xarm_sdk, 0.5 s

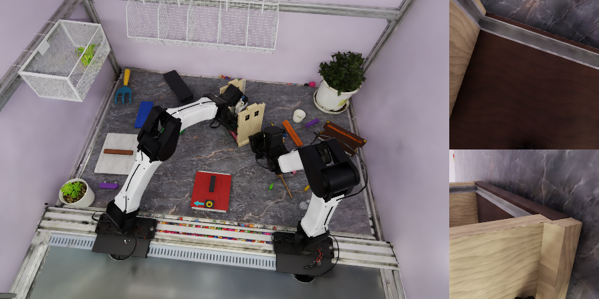R 398 -108 38, 71 44 -55, -43 -35 -84, 0. L 468 -24 28, 36 -25 -90, -60 -80 -1, 0. Camera -160 -30 888, 50 3 -87, 10 -100 2
right.set_servo_cartesian([397.5, -108.1, 38.4, -123.1, -3.4, -56.1])
right.set_gripper_position(0)
left.set_servo_cartesian([467.8, -23.7, 28.1, -179.0, -25.8, -37.5])
left.set_gripper_position(0)

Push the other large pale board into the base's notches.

right.set_servo_cartesian([393.4, -110.6, 33.8, -124.4, -3.0, -56.0])
left.set_servo_cartesian([450.7, -14.8, 5.4, -179.9, -20.5, -37.5])
